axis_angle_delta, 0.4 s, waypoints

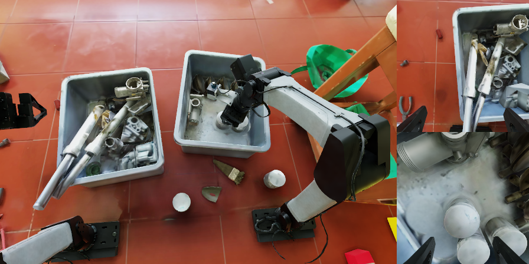R 358 -167 95, 16 18 -97, 84 -55 4, 73. L 272 357 310, 43 -1 -90, 3 -100 2, 95. Camera 40 -2 719, 38 -7 -92, -8 -100 5

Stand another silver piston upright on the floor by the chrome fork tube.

right position: 0.6 0.8 -0.9; rotation: 0.31 -0.50 0.81 1.9; gripper: 7.4
left position: 0.0 0.0 0.0
